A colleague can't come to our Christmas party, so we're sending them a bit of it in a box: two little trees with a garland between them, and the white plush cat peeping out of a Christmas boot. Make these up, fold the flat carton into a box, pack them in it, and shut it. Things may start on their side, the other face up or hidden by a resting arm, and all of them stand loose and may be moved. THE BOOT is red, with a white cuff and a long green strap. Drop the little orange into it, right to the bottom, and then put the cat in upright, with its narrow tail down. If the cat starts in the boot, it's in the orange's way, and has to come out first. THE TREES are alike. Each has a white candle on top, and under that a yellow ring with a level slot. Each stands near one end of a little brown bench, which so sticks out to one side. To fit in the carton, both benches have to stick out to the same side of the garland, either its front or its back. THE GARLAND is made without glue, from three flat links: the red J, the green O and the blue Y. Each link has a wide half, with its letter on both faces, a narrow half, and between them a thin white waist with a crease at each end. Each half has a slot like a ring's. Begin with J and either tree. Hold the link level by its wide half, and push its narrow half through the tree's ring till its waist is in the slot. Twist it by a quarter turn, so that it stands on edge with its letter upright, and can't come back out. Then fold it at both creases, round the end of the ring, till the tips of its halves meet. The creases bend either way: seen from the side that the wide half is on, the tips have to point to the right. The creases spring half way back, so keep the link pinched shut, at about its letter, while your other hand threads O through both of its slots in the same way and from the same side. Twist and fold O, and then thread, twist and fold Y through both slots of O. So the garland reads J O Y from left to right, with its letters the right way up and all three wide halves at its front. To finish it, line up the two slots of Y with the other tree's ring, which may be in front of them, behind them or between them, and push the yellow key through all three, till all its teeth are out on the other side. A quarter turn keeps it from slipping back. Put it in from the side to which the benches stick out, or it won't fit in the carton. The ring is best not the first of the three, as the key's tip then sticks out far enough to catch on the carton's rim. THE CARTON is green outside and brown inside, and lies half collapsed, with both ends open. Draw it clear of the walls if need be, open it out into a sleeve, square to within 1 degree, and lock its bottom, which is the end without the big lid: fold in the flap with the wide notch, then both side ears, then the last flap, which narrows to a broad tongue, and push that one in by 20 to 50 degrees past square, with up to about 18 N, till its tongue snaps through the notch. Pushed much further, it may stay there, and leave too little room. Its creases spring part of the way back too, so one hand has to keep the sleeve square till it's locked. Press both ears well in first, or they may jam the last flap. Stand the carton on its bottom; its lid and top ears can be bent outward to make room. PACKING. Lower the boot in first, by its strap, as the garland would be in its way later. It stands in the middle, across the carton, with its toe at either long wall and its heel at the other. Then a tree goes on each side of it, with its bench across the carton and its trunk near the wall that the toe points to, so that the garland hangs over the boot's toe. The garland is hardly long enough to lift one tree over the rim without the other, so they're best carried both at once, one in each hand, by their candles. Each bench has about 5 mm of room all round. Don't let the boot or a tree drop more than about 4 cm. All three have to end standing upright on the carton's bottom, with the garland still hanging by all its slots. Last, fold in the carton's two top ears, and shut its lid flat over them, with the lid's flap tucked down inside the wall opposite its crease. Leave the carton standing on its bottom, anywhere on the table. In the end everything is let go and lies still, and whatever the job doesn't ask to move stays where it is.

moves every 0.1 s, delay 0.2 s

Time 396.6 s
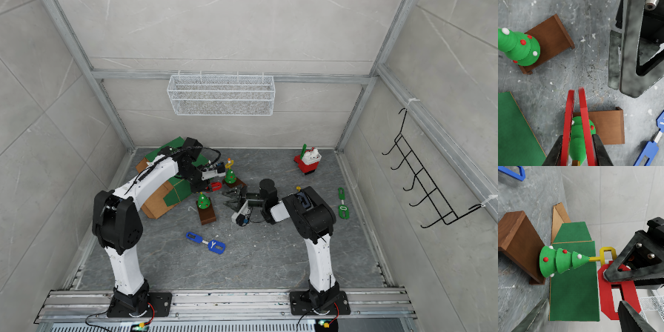C550 R485697363402509516494401515062 L468689370539591514529502404025

R545469508502521515500 L498502498498504501490
R532467507505515513500 L498502498497503501490
R531467506504515511500 L499502499497502501490
R535468505502516509500 L499503499497501500490
